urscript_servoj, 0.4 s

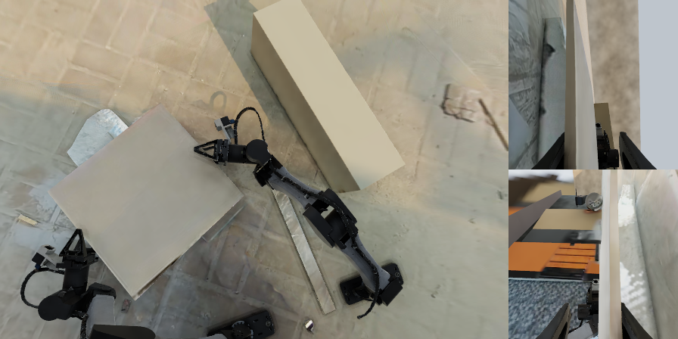R joints 25 158 113 49 -44 92, 563 171 100, 36 93 6, 4 5 -100, 47. L joints 54 144 84 65 76 -90, 436 551 100, 93 -37 2, -4 -7 100, 47. Camera 348 99 890, 14 -9 -99, -32 -95 4
servoj([0.4391, 2.7620, 1.9721, 0.8619, -0.7594, 1.6034]) # right
rq_move(127) # right
servoj([0.9506, 2.5121, 1.4685, 1.1266, 1.3347, -1.5705]) # left
rq_move(127) # left

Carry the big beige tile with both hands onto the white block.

servoj([0.4414, 2.7636, 1.9549, 0.7740, -0.7561, 1.5698]) # right
rq_move(129) # right
servoj([0.9534, 2.5291, 1.4450, 1.0421, 1.3305, -1.5699]) # left
rq_move(129) # left
